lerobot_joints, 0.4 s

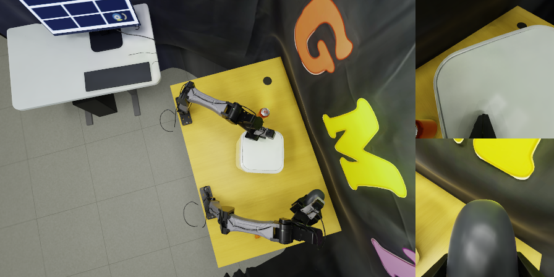R joints -19 103 129 -62 -35 -41, 460 -369 374, 81 34 -49, 50 -83 25, 64. L joints -42 100 105 -42 1 -1, 369 -26 283, 58 -54 -60, -68 -73 1, 0. Camera 59 -96 1330, 3 13 -99, 96 -27 0
{"right_j1.pos": -19.3, "right_j2.pos": 103.5, "right_j3.pos": 128.6, "right_j4.pos": -61.8, "right_j5.pos": -35.5, "right_j6.pos": -41.5, "right_grip.pos": 69, "left_j1.pos": -42.0, "left_j2.pos": 99.5, "left_j3.pos": 105.1, "left_j4.pos": -41.8, "left_j5.pos": 0.9, "left_j6.pos": -0.5, "left_grip.pos": 0}

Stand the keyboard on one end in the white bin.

{"right_j1.pos": -19.3, "right_j2.pos": 103.5, "right_j3.pos": 128.6, "right_j4.pos": -61.8, "right_j5.pos": -35.5, "right_j6.pos": -41.5, "right_grip.pos": 62, "left_j1.pos": -33.2, "left_j2.pos": 97.2, "left_j3.pos": 116.0, "left_j4.pos": -60.3, "left_j5.pos": 6.6, "left_j6.pos": 4.5, "left_grip.pos": 1}
